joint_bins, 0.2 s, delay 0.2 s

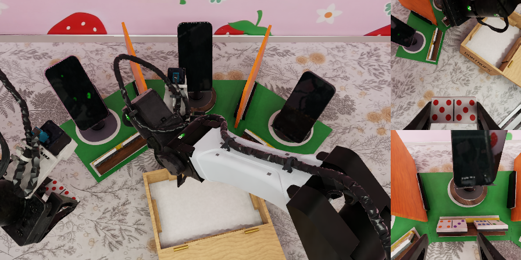R joints 48 131 99 -19 34 37, 451 46 84, 75 0 -66, -2 -100 -3, 62. L joints -12 59 58 -58 15 24, 233 211 215, 44 -37 -82, -64 -77 0, 53. Camera 6 7 759, 53 0 -85, 0 -100 0

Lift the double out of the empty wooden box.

128 131 128 132 129 128 166 128 128 128 128 128 128 113
